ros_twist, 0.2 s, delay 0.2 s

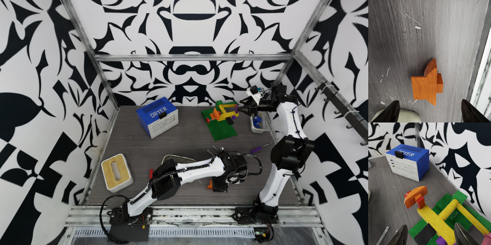R 484 -261 288, 40 83 -39, 90 -44 1, 60. L 135 -117 78, 0 0 -100, -100 2 0, 75. Camera -115 53 894, 62 -1 -78, 0 -100 0

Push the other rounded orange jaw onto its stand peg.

right_twist: {linear: {x: 0.000, y: 0.000, z: 0.000}, angular: {x: 0.00, y: 0.00, z: 0.00}}
right_gripper: {position: 0.060}
left_twist: {linear: {x: 0.021, y: 0.005, z: -0.113}, angular: {x: -0.03, y: 0.00, z: 0.00}}
left_gripper: {position: 0.075}
